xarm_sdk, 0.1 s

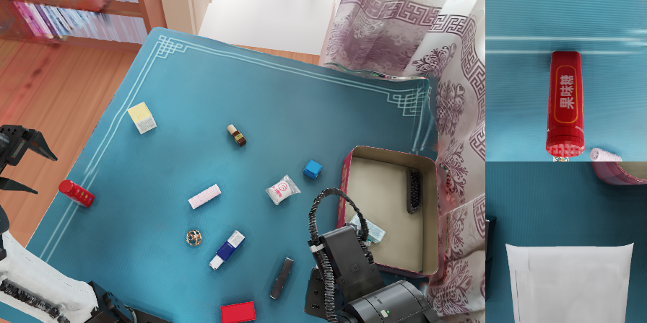R 167 -118 94, 16 1 -99, 6 -100 0, 49. L 204 456 131, 2 -37 -93, 100 2 1, 67. Camera 94 18 699, 40 13 -91, 30 -95 0
right.set_servo_cartesian([167.1, -118.0, 94.0, -179.8, -9.5, 3.2])
right.set_gripper_position(440)
left.set_servo_cartesian([203.7, 455.9, 131.3, 179.4, 22.0, 91.0])
left.set_gripper_position(607)

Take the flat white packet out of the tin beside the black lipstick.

right.set_servo_cartesian([155.9, -121.0, 92.2, -180.0, -12.4, -3.3])
right.set_gripper_position(399)
left.set_servo_cartesian([203.8, 456.0, 131.1, 179.4, 22.0, 91.0])
left.set_gripper_position(616)
